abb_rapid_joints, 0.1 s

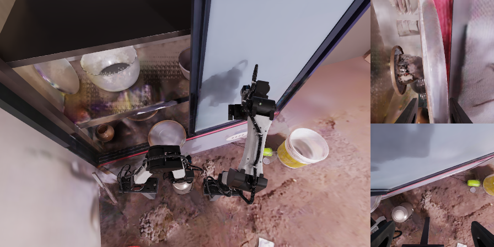R joints -13 76 99 -84 -6 -11, 272 -275 760, 49 -2 -87, -1 -100 1, 94. L joints -79 119 34 -26 -79 -20, 198 74 455, 95 25 -18, -18 -1 -98, 38. Camera -173 -33 1393, 52 2 -85, 3 -100 0
T_ROB_R: MoveAbsJ [-12.7,75.9,98.8,-83.9,-5.6,-11.3], vmax, fine, tool0;
T_ROB_R: g_MoveTo 93.9;
T_ROB_L: MoveAbsJ [-78.8,119.5,34.0,-25.7,-79.1,-19.8], vmax, fine, tool0;
T_ROB_L: g_MoveTo 38.4;

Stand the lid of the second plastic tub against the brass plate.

T_ROB_R: g_MoveTo 94.0;
T_ROB_L: MoveAbsJ [-78.8,119.3,34.2,-25.3,-79.0,-19.7], vmax, fine, tool0;
T_ROB_L: g_MoveTo 0.0;
